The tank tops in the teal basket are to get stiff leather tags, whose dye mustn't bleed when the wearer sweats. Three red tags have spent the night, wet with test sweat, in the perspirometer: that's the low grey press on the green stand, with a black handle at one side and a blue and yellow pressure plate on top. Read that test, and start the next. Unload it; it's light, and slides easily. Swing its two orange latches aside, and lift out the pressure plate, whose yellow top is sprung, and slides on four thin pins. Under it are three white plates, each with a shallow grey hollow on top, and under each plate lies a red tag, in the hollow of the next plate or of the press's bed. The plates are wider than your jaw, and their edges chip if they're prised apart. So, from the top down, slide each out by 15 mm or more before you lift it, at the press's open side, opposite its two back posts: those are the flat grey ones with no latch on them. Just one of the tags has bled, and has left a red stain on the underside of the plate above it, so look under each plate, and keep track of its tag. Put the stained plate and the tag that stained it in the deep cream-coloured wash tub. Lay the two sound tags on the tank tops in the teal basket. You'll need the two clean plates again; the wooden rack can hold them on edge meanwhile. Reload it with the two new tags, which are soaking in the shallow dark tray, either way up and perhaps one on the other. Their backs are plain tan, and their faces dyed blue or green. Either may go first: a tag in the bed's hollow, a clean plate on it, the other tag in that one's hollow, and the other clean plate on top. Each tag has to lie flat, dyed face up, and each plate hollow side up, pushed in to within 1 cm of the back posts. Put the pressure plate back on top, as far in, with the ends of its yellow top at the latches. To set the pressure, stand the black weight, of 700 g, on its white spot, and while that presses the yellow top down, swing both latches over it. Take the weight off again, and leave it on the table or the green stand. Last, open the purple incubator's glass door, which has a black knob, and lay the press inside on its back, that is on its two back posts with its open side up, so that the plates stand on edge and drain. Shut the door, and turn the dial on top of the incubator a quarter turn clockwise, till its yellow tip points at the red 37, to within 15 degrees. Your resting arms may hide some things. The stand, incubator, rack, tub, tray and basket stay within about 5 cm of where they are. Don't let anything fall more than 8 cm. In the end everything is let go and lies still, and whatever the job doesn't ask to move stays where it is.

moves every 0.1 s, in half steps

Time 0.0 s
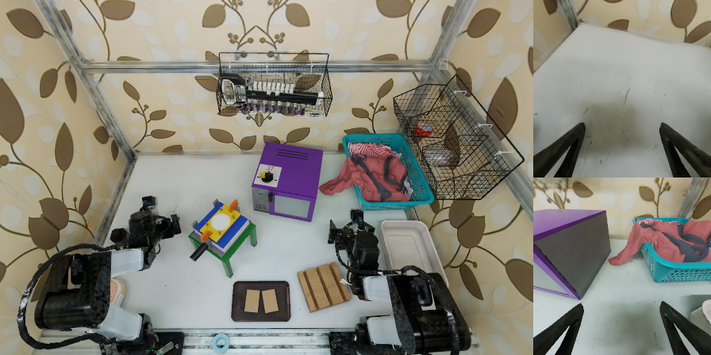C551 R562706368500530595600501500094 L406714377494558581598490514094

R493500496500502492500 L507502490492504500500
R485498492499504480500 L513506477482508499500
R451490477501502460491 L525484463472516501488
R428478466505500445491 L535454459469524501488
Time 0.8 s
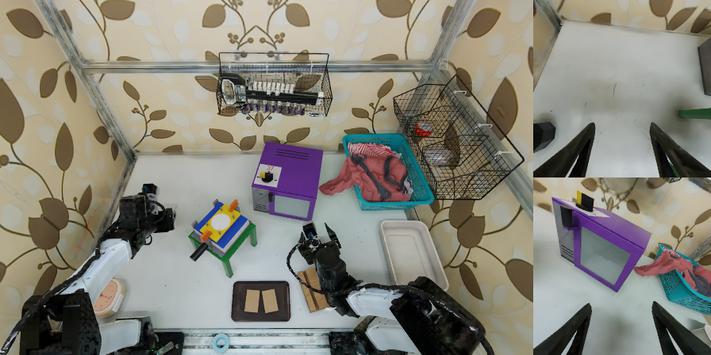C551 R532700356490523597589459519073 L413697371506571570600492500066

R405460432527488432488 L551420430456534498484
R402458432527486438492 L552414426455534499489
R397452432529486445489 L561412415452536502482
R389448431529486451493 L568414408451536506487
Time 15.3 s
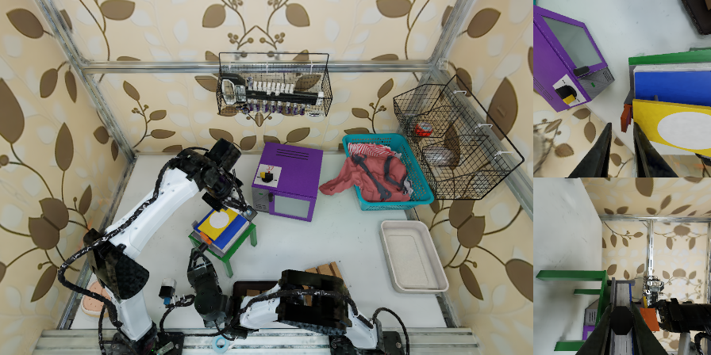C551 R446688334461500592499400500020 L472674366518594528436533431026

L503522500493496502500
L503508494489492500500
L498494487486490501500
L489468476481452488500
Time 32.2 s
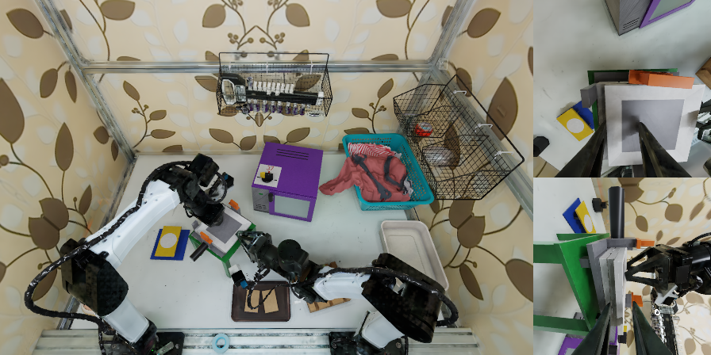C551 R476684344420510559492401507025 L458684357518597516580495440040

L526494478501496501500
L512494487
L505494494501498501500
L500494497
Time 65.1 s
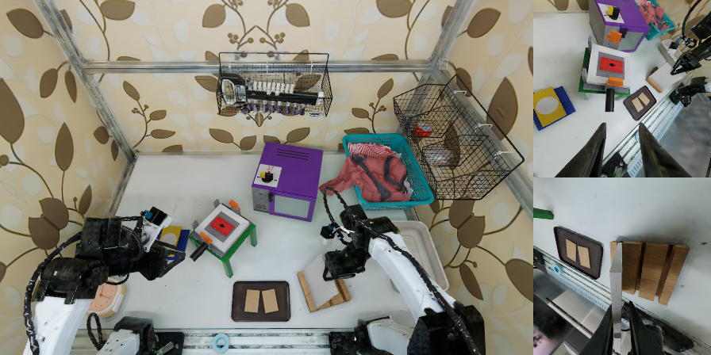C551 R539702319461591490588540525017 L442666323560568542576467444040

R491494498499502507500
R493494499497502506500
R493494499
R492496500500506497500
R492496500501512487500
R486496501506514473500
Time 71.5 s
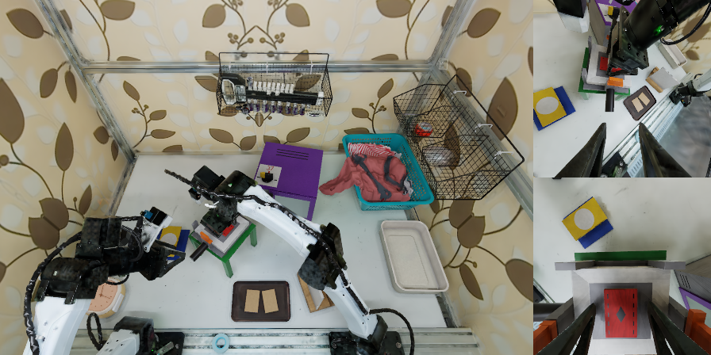C551 R461686354473594519560500580063 L442666323560568542576467444040

R511504491
R511504491
R510504493
R508504494
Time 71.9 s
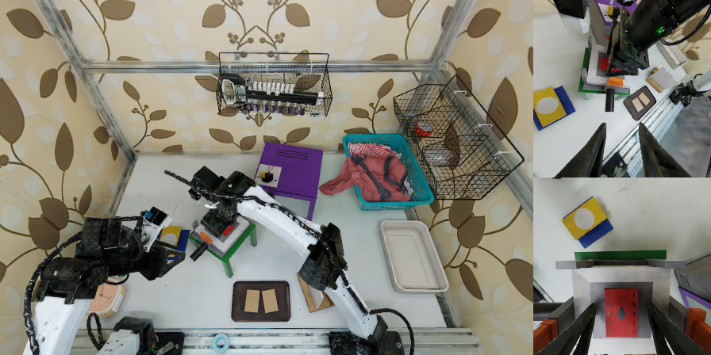C551 R461686354473594520560500580063 L442666323560568542576467444040

R507502495
R507502495
R507502495
R506502497
R504502498
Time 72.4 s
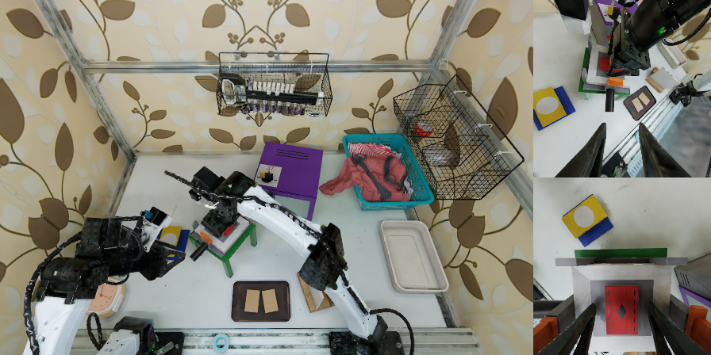C551 R462686354474595519559500580063 L442666323560568542576467444040

hold
hold
R503502500499500499483
R500502500500500500483
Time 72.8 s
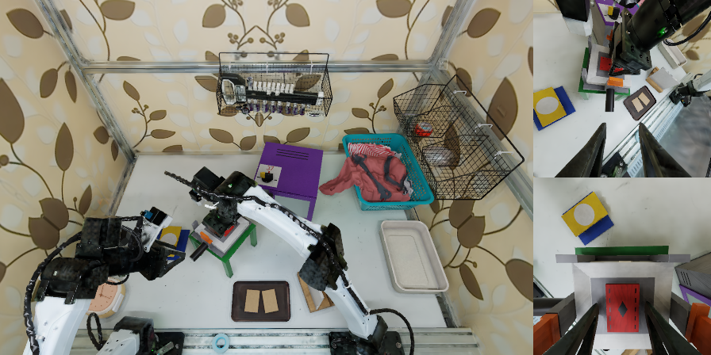C551 R462686353475595518559500581052 L442666323560568542576467444040

R500500503500500500470
R500500508501502501479
R500500511501502501488
R498500511503502503488
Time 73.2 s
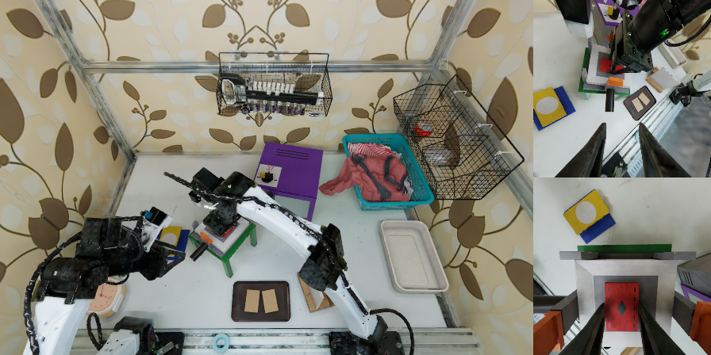C551 R462686352475595517559501581039 L442666323560568542576467444040

R499486507503500503488
R500474506
R504432504513502515490
R500396508525502531490
R543378501531506523490
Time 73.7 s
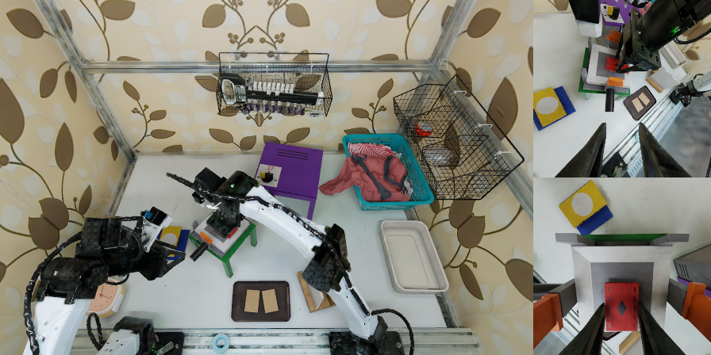C551 R467683350478596518559498580039 L442666323560568542576467444040

R576350497533510517490
R604354514536518506490
R629384525529524492490
R634436555522530482490
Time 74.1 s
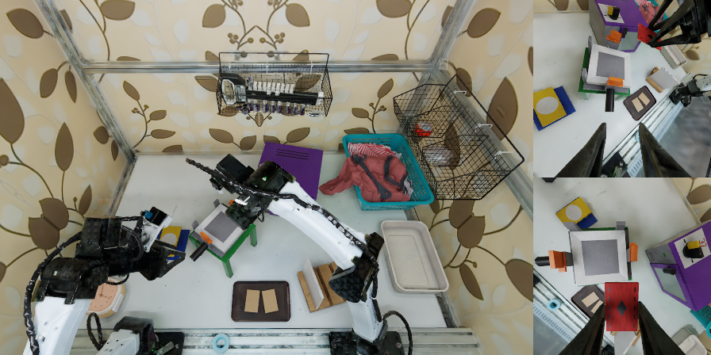C551 R484664350481593533566487574039 L442666323560568542576467444040

R631468576518534481490
R626486591516534482490
R622492592516532485490
R621498589516530485490
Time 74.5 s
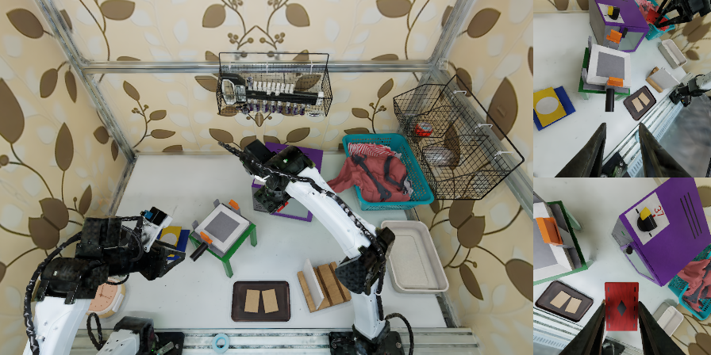C551 R506667364503593536576475560039 L442666323560568542576467444040

R620500588515528487490
R620498588518526489490
R620496591520524493490
R622496592522522493490
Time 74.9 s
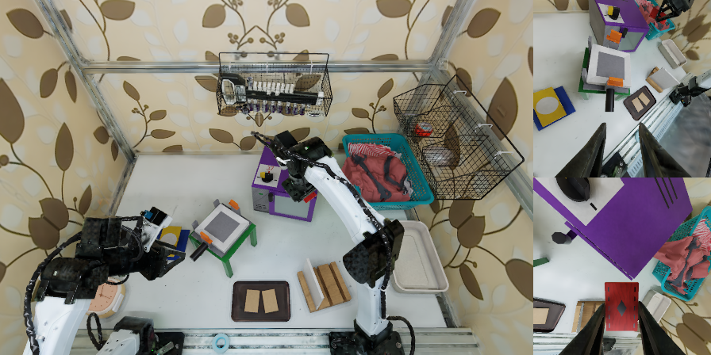C551 R529672375519593532582466547039 L442666323560568542576467444040

R620492594525520496490
R620488597529520494490
R622486598532518494490
R623486602535518494490
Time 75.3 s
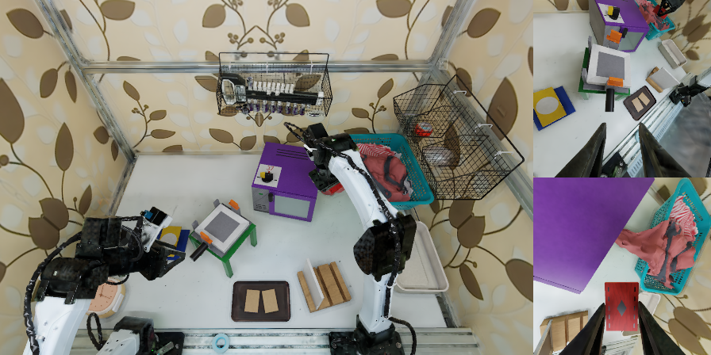C551 R551676386529590533585460534039 L442666323560568542576467444040

R626490605535516491490
R628496606536516490490
R629504608533518487490
R629518605530518485490
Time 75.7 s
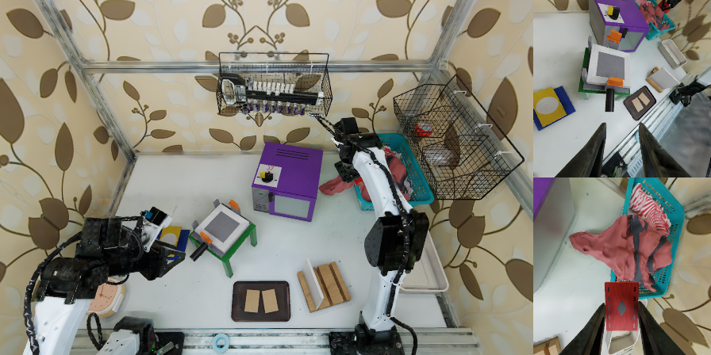C551 R574678396539585536586452519039 L442666323560568542576467444040

R632524602529518483490
R619526592528514485490
R607526582528512487490
R577530567524506492490
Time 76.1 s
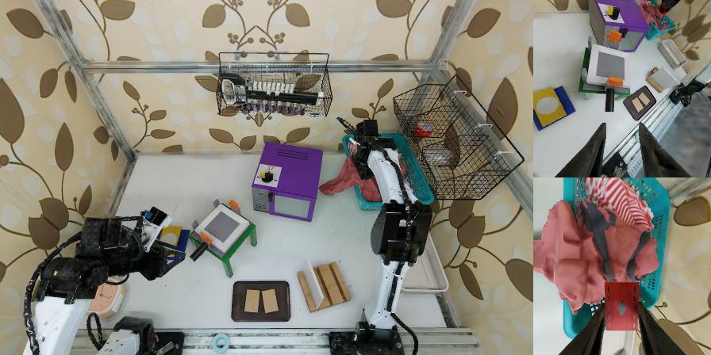C551 R593686405548580535584446509039 L442666323560568542576467444040

R553532557520502496490
R533524544515498498490
R523518537514498499490
R513506533514498499490
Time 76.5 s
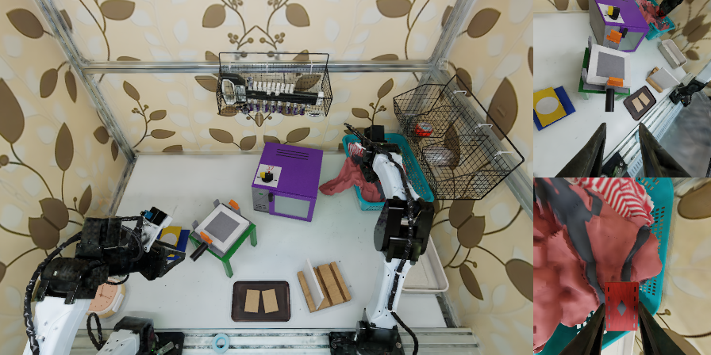C551 R599692406550580534583445508039 L442666323560568542576467444040

R506498535516498501490
R501494534516498501490
R503494532516498501490
R501494531516498501490
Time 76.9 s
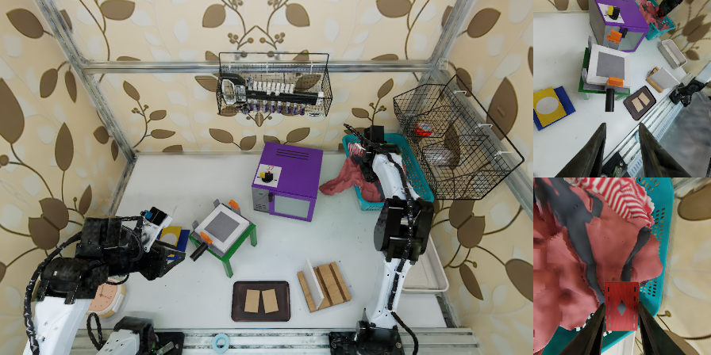C551 R599693406550580535583445508039 L442666323560568542576467444040

R501494531514498502490
R501494528513498501490
R501494523510500501490
R501492517508500500490
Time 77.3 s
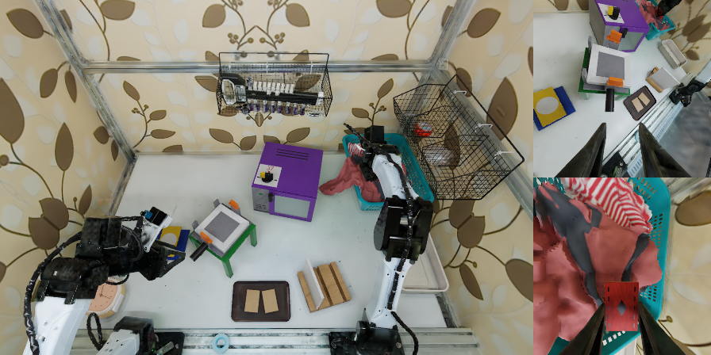C551 R600693409549578538583445506039 L442666323560568542576467444040

R499492510
R500490506
R500494503
R500494500
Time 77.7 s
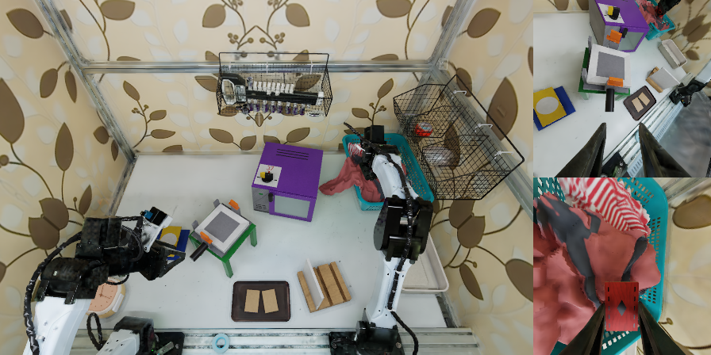C551 R600693410549578539583445505039 L442666323560568542576467444040

R500494500
R500494500
R500494500
R500494500
R500496500
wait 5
R499504499 L498500514498496509500
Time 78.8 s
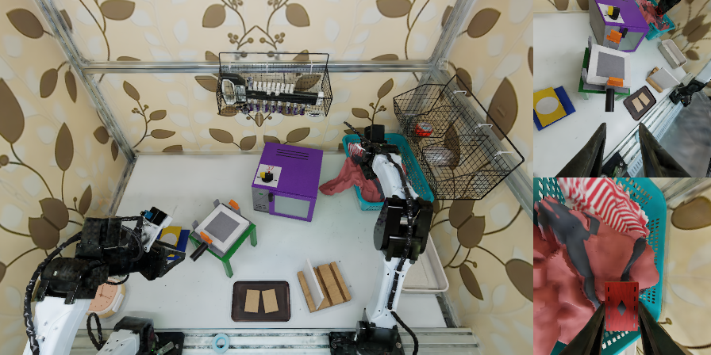C551 R600692410549577540583444505039 L442666323560568542576467444040

R500508500501500501490 L497498527495492520500
R500512500 L511486559490494540500
R500516500 L522476585488494557500
R500518497500500500522 L539478603489496566500
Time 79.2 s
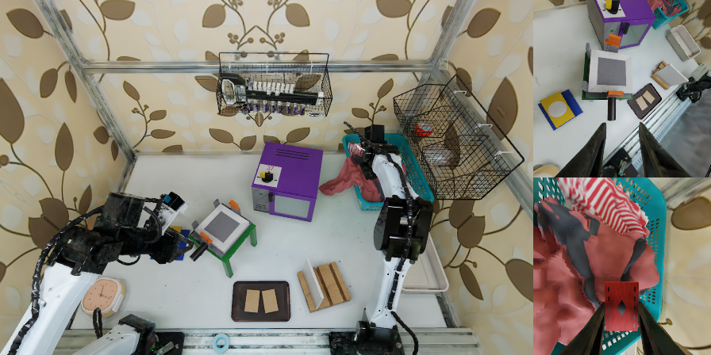C551 R600692411549577540583444505041 L449662332549580536578478441040

R500516497499500501522 L541492606490496570500
R500512497499500501516 L533516582487496564500
R500510497 L522530558487496556500
R500510497 L508532529488496540500
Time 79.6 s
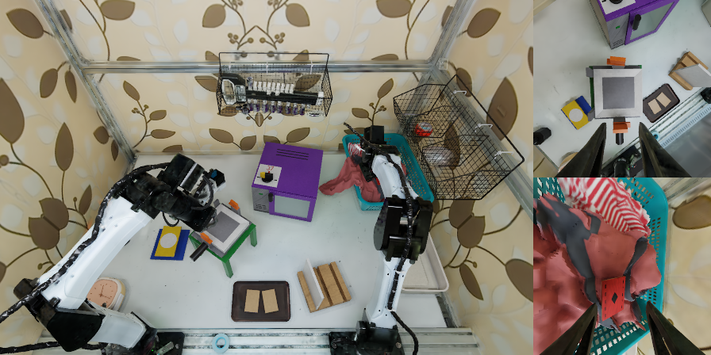C551 R600693411549577540583445505060 L460665346525593527580496439040

R500510497 L502530515488496527500
R493500490 L493516505494496516500
R485488484496502502500 L492506500499496510500
R464456480500498500500 L491500498499498507500
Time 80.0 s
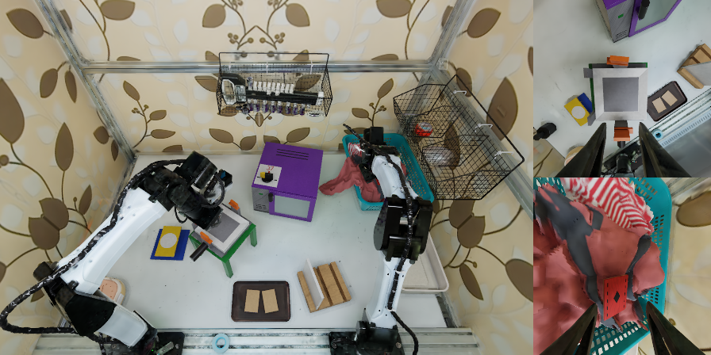C551 R599695409549579538583445506060 L460668348519595524580499440040

R447424478504494498500 L493500499500498506500
R411402476517474494496 L493500499
R388384471531458490500 L494500500
R375396450533444487492 L494500500
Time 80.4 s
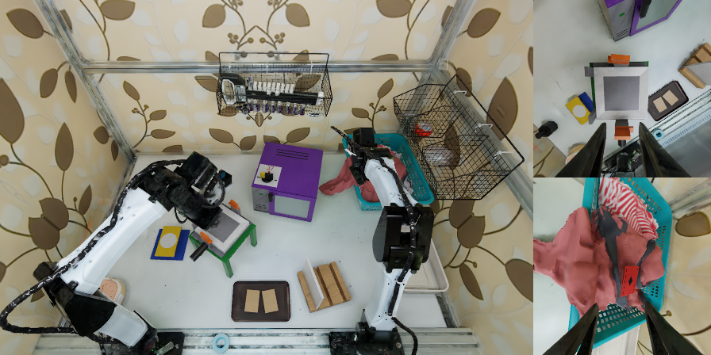C551 R586687403544577547581444515055 L460667347517595524580500440040

R370412446535438486494
R369432442536436484492
R364442438536434484495
R364442435542432484493
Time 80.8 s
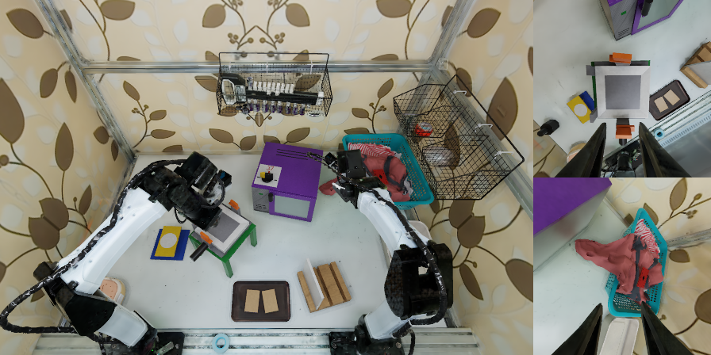C551 R565681389530567568569436533045 L459668347516596524581501441040

R364436435547432484495
R364434432552430485492
R362434431553428484494
R361438427557426485492
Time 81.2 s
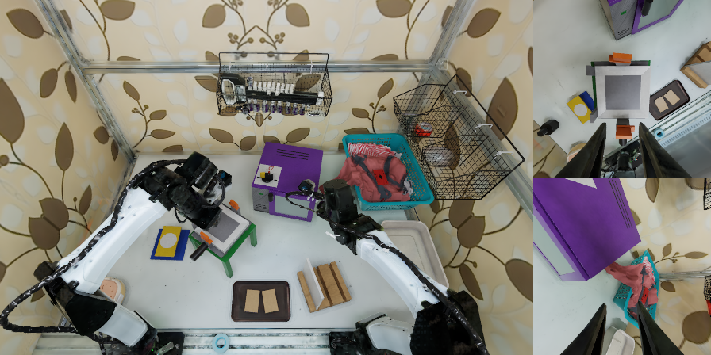C551 R544678375505551586549424542036 L459668347516596524581501441040

R361444421559424483495
R362452417562422483492
R362454414563422484494
R363458410564420486495
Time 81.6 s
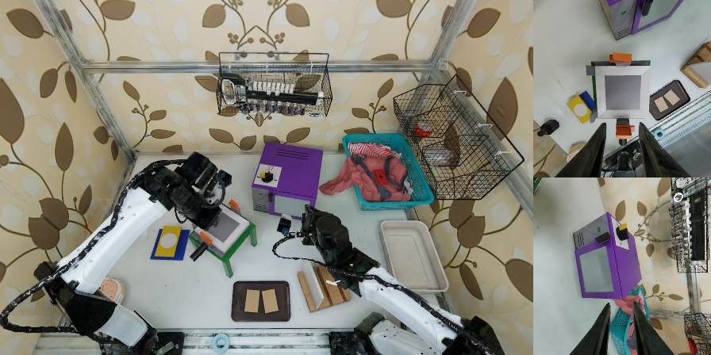C551 R523679360471532590524411539026 L459668347516596524581501441040

R364460405566420487500
R370464400566420490500
R372466394566420490500
R378470391565424491500
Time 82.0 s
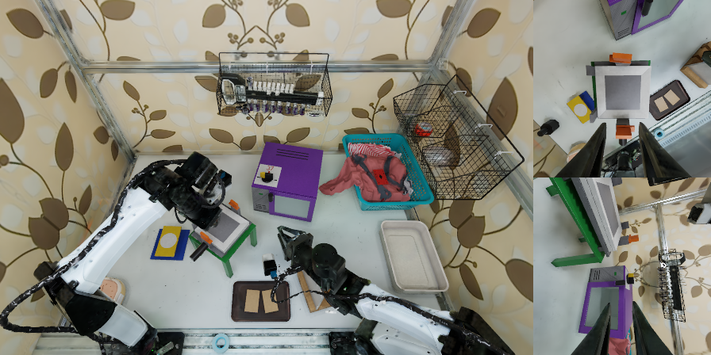C551 R506681346441518579504403525025 L459668347516596524581501441040

R383478388562426494500
R406486433544450499500
R428490481526474505500
R451486509515490508500
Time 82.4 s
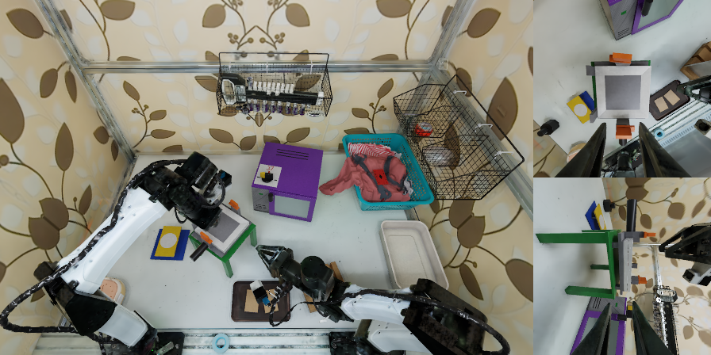C551 R491688335422514561490401509025 L459668347516596524581501441040

R461480513509496508500
R472460507510496512500
R480458501510496512500
R486462498509496511500
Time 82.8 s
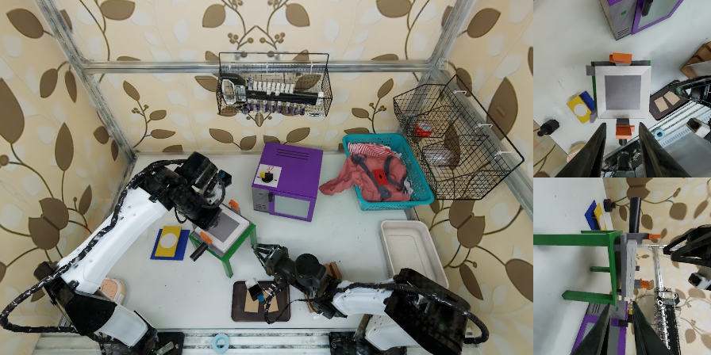C551 R488690337421513560490401509025 L459668347516596524581501441040

R486466498509496508500
R487470496507496507500
R487470496507496507500
R489474498507496507500
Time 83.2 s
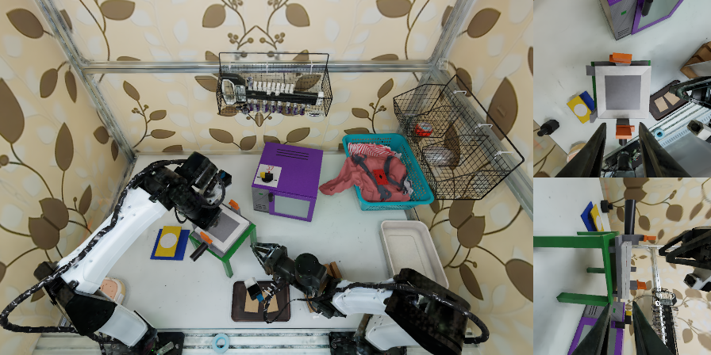C551 R487688337421512560491401507025 L459668347516596524581501441040

R494482497504498504500
R496490499
R499496499
hold
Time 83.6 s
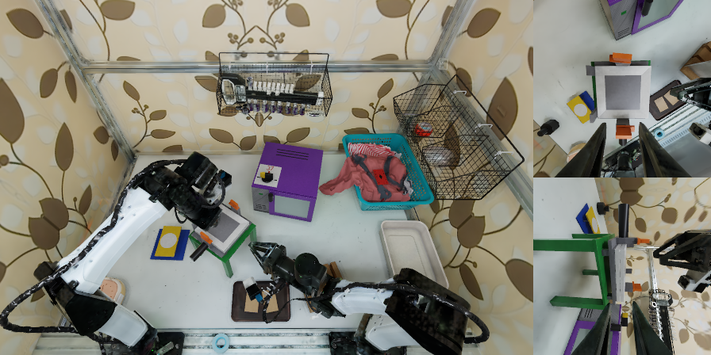C551 R486686336420509559493400505025 L459668347516596524581501441040

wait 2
R493500507 L499510513499504499500
R482500514499500499500 L501518525498506496500
R467500524497500497500 L491546554496508496500
R459506530494500495500 L481570577491508495500
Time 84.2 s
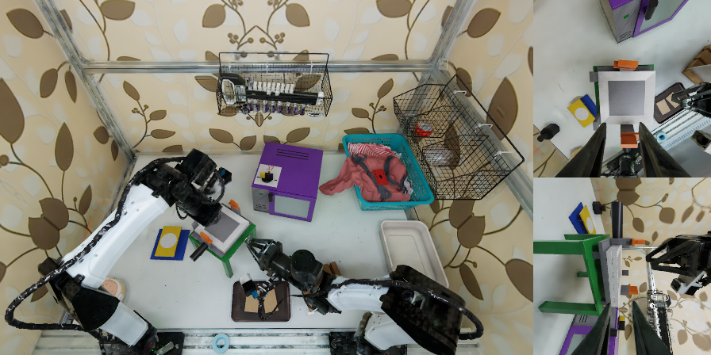C551 R482683339420507559494400504025 L458671353517596523580500440040

R463514529494500495500 L478586572490504496500
R470520524496500496500 L483590555491504498500
R480528519494500495500 L494566524494504497500
R482526516494500495500 L499546507
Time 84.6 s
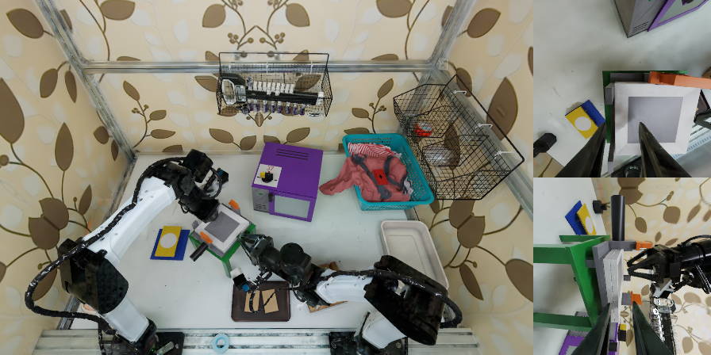C551 R477685342420509559493400505025 L455683361516597518581497441040

R489514512 L501526499497504497500
R495510509 L495518493
R500516506 L495508493
R502518504 L495508493
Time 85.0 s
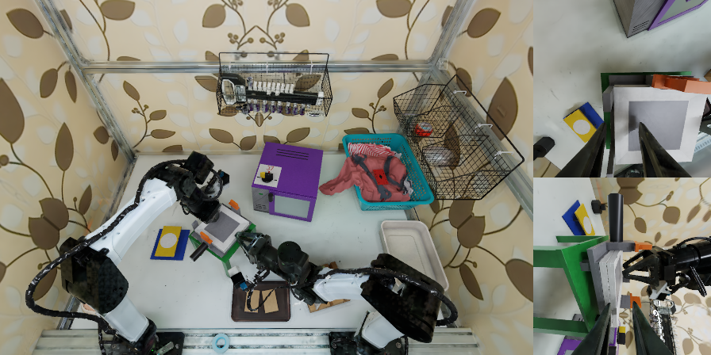C551 R476684343419509559493400505025 L455685361517597518581497441040

R500518503 L495508490
R502518504 L495508490
R500514503 L495508490
R501508501 L495508490
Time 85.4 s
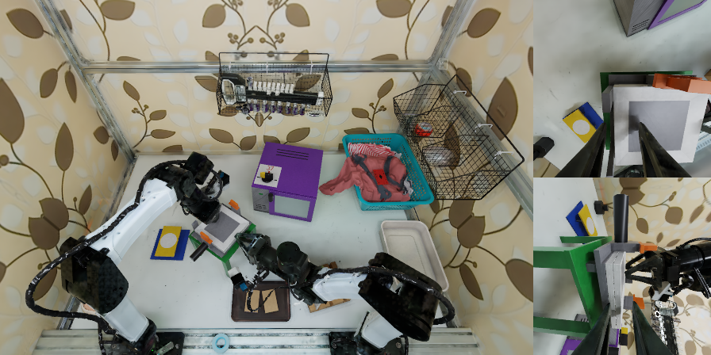C551 R475686343419510558492401506025 L455686361517597518580497441040

R501504501 L495504493
L498500496
R501504501 L498500496
R501504501 L498500496
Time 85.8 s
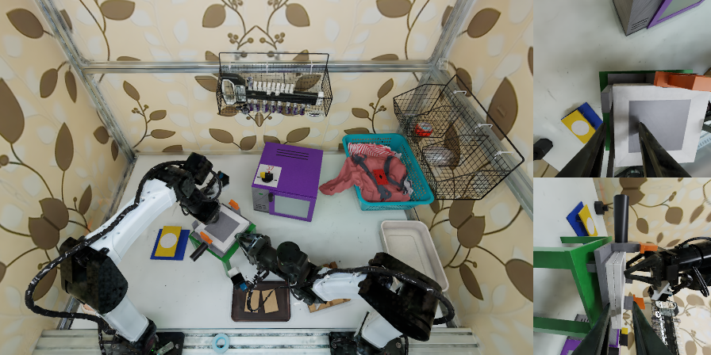C551 R475686343419510558492401506025 L455686361518597517580496440040

L498500496
L498500496
L498500496
L498500496
L498500496
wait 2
L504496496499498501500
L507494493
L515494489
L521494486500496500500
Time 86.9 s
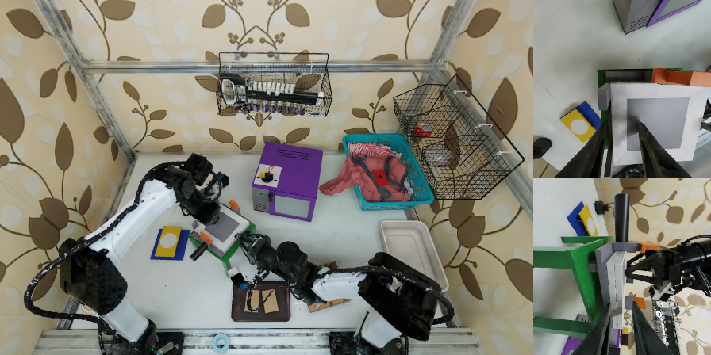C551 R475686343419511558492401507025 L455686359518597516580495440040

L530494482
L535494480
L530496482
L526496486
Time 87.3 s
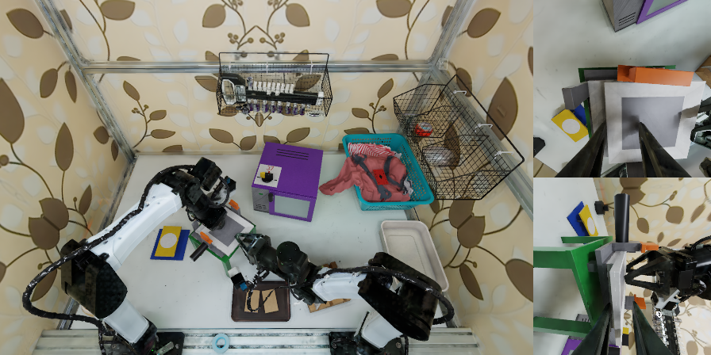C551 R475686343419511558492401507025 L460686355518597515580495440040

L514496494504496501500
L508496500
L504496504
L505494507
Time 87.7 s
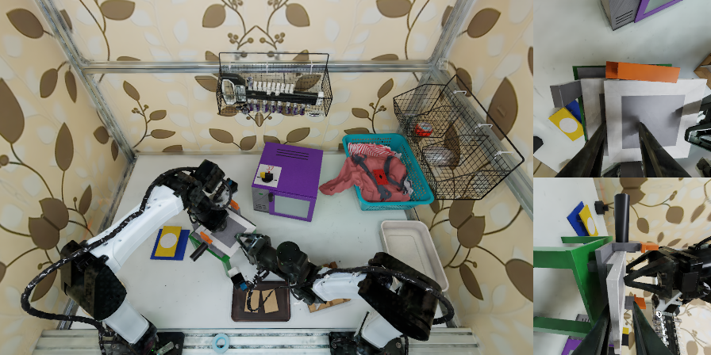C551 R475686343419511558492401507025 L461686354517597515580495440040

L500486503501498501500
L494476497500498503500
L490448491
L487422488502498504500
L488404481507496504500
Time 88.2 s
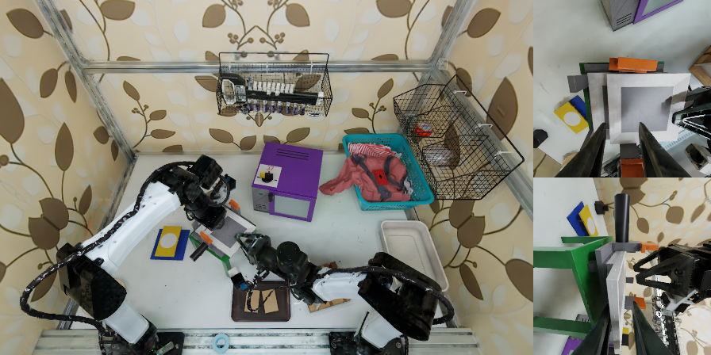C551 R475686343419511558492401507025 L460679353517597515580496440040

L487400469510496504500
L487416464509498505500
L489428468510498504500
L494446483509498502500
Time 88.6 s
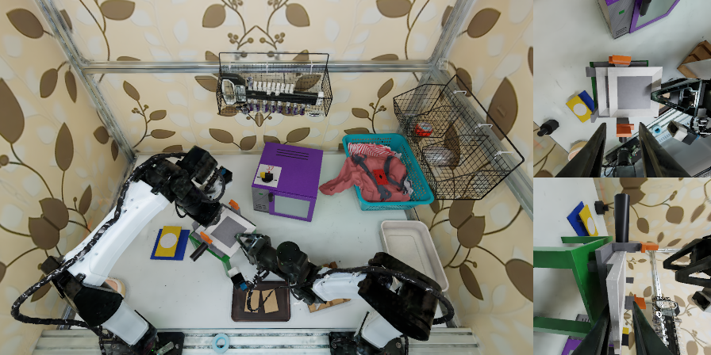C551 R475686343419511558492401507025 L460665348517597520580499440040

L498462493508498500500
L501476501506498500500
L502486504506496500500
L502488507506498500500
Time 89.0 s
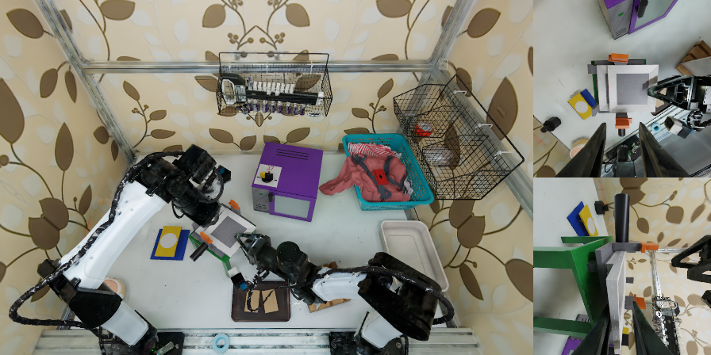C551 R475686343419511558492401507025 L459663346516596521580499440040

L502488507506498500500
L502488507506498500500
L502488507506498500500
L502490507
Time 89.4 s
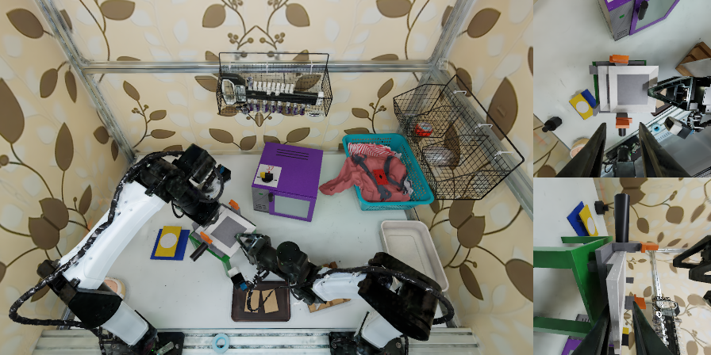C551 R475686343419511558492401507025 L459662347516596522580500440040

L502494507
L502498504
hold
hold
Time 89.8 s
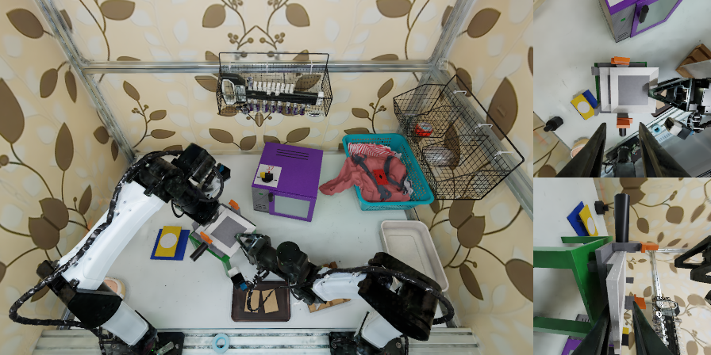C551 R475686343419511558492401507025 L459661347516596524580501441040

hold
hold
R501502499501500501487
R504502498501500501487
R504502498501500501481
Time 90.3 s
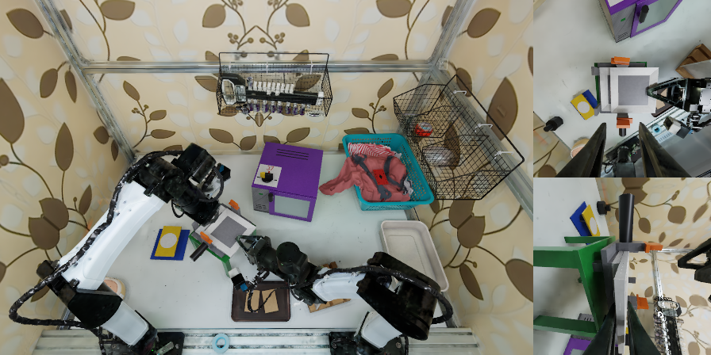C551 R476688343420512558491401508010 L459661347516596524580501441040

R501494499503500503488
R500490500503500503494
R500490500503500503494
R507482495506500505494
R511472491509500511494
